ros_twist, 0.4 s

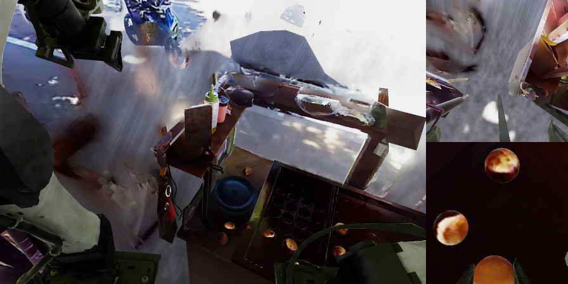R 103 -419 -214, 45 21 -87, 41 -91 -1, 31. L 282 268 304, 48 -2 -88, -4 -100 1, 92. Camera -177 16 548, 73 3 -69, 6 -100 3

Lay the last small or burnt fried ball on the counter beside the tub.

right_twist: {linear: {x: -0.001, y: -0.001, z: 0.000}, angular: {x: 0.00, y: 0.00, z: 0.00}}
right_gripper: {position: 0.030}
left_twist: {linear: {x: 0.000, y: 0.000, z: 0.000}, angular: {x: 0.00, y: 0.00, z: 0.00}}
left_gripper: {position: 0.092}
